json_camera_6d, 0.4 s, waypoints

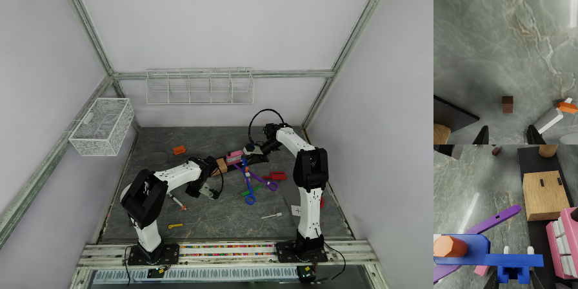R 163 86 902, -70 59 40, -27 -74 62, 26. L -113 230 864, -23 54 81, -35 73 -59, 36. Camera 871, 1 -64 -77
{"right": {"position": [0.163, 0.086, 0.902], "rotation": [-0.664, -0.320, -0.676, -0.272, -0.738, 0.617], "gripper": 0.026}, "left": {"position": [-0.113, 0.230, 0.864], "rotation": [0.907, 0.420, -0.020, -0.349, 0.726, -0.592], "gripper": 0.036}}

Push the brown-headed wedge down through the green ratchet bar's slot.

{"right": {"position": [0.160, 0.087, 0.901], "rotation": [-0.663, -0.315, -0.680, -0.280, -0.737, 0.615], "gripper": 0.014}, "left": {"position": [-0.116, 0.236, 0.877], "rotation": [0.911, 0.412, -0.004, -0.334, 0.734, -0.592], "gripper": 0.037}}
